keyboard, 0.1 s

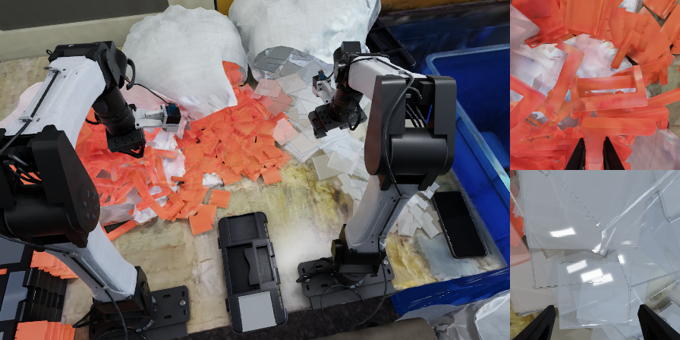R 194 679 508, -2 99 16, 93 -4 37, 79. L -262 605 396, 3 100 -2, 32 -3 -95, 18. Camera 739, 0 87 50, 100 0 0

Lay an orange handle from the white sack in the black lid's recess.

R> f1 L> x14
